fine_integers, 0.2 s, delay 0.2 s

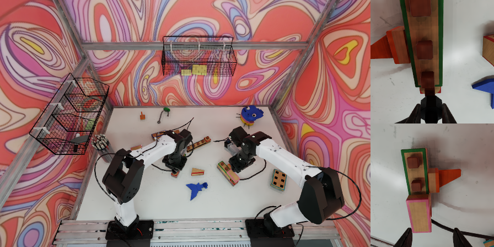R 240 -188 110, 4 3 -100, 50 -87 -1, 46. L 253 113 74, -5 2 -100, -44 -90 0, 24. Camera -116 69 891, 63 -1 -78, -1 -100 0
24037,-18773,11012,-30156,-8036,-776,4605,25263,11275,7378,-30497,7003,824,2433

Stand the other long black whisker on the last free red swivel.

24035,-18769,11014,-30146,-8041,-767,4648,25812,11200,7045,-30593,6885,699,8
